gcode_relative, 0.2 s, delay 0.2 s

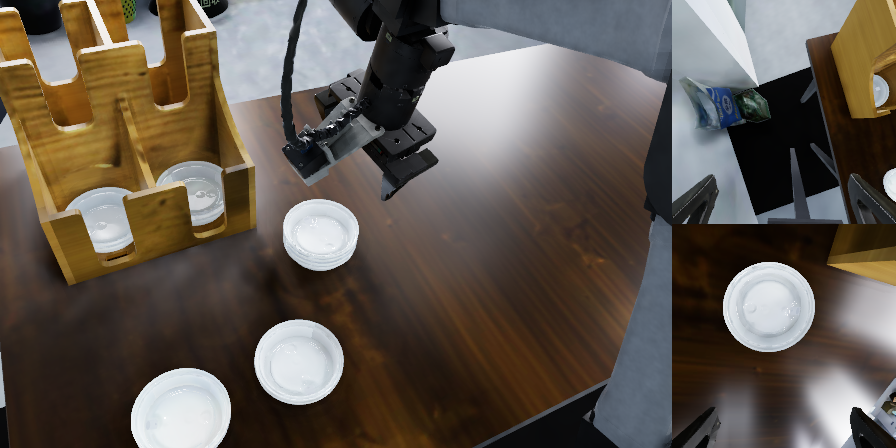R 368 -163 125, 19 7 -98, 86 47 20, 93. L 278 361 313, 49 3 -87, 1 -100 -3, 93. Camera -83 7 554, 63 -21 -75, -21 -97 10

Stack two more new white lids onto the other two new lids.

T1 G91 G1 X-21.0 Y9.8 Z-8.8 A-1.3 B2.1 C3.8 S93.2
